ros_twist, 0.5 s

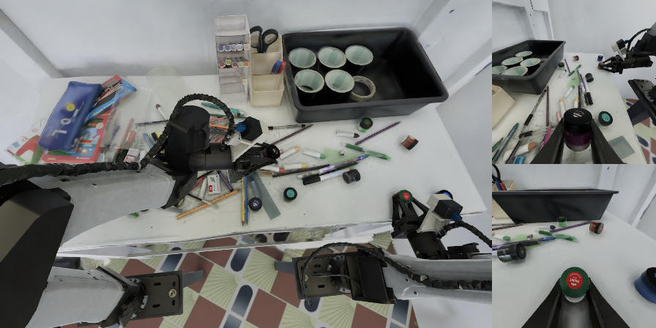R 149 -427 16, 97 -7 -25, -7 -100 0, 33. L 257 -85 117, 9 -96 -27, -100 -10 2, 32. Camera 47 -2 564, 39 -7 -92, -10 -99 3

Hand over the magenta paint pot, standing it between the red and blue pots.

right_twist: {linear: {x: 0.000, y: 0.001, z: 0.000}, angular: {x: 0.00, y: 0.00, z: -0.02}}
right_gripper: {position: 0.056}
left_twist: {linear: {x: 0.000, y: -0.001, z: 0.002}, angular: {x: -0.01, y: -0.01, z: 0.00}}
left_gripper: {position: 0.026}
